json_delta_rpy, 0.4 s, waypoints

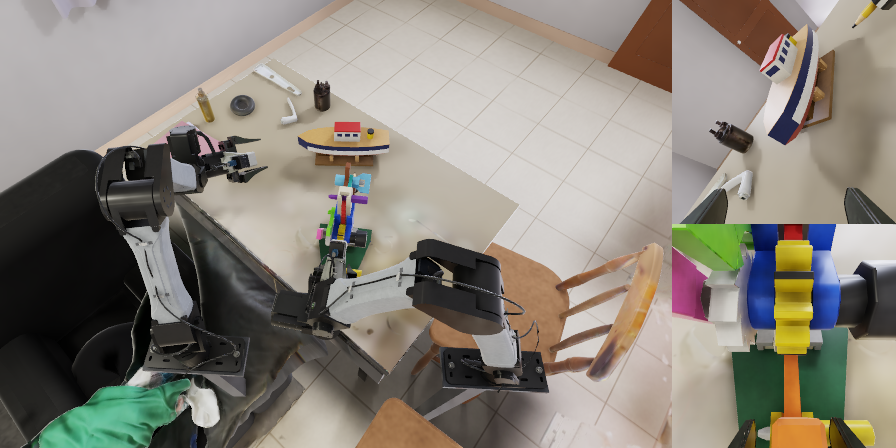R 189 20 58, 87 -9 -49, -9 -100 1, 44. L 479 235 100, 50 -84 -20, -66 -22 -72, 69. Camera -189 0 857, 53 3 -85, 5 -100 -1

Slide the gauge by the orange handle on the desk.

{"right": {"position": {"x": 0.0, "y": 0.1, "z": 1.9}, "rotation": {"roll": 0.6, "pitch": 0.1, "yaw": 0.0}, "grip": 0.00}, "left": {"grip": 0.76}}
